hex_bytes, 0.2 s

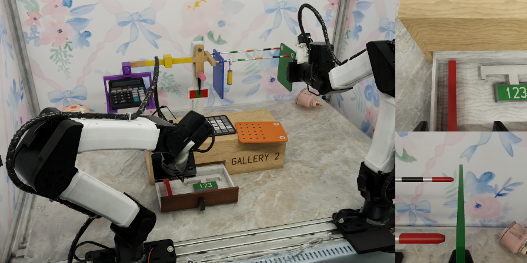R 314 447 1253, -21 14 97, 98 -1 22, 4. L -65 594 847, -9 75 66, 98 -5 19, 54. Camera 701, 0 49 87, 100 0 0

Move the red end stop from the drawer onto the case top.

800800800800800800FFF7C27E084981E7E37FC66D
